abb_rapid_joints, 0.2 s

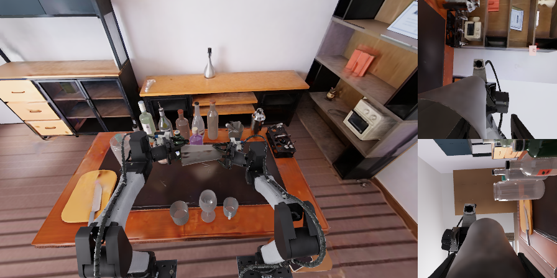R joints 5 86 52 32 -60 92, 382 -50 297, 42 91 -1, -5 1 -100, 63. L joints -1 82 68 -1 63 -78, 376 70 347, 41 -90 -11, 8 -9 99, 43. Camera -102 -6 872, 70 -3 -72, -4 -100 0
T_ROB_R: MoveAbsJ [4.8,86.2,52.4,32.4,-60.5,91.5], vmax, fine, tool0;
T_ROB_R: g_MoveTo 62.8;
T_ROB_L: MoveAbsJ [-1.4,82.2,68.3,-1.2,63.3,-78.3], vmax, fine, tool0;
T_ROB_L: g_MoveTo 43.5;

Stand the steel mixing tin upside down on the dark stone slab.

T_ROB_R: MoveAbsJ [4.8,85.9,53.4,32.8,-60.0,91.3], vmax, fine, tool0;
T_ROB_R: g_MoveTo 21.7;
T_ROB_L: MoveAbsJ [-1.2,82.4,69.0,-2.6,63.3,-78.2], vmax, fine, tool0;
T_ROB_L: g_MoveTo 45.1;
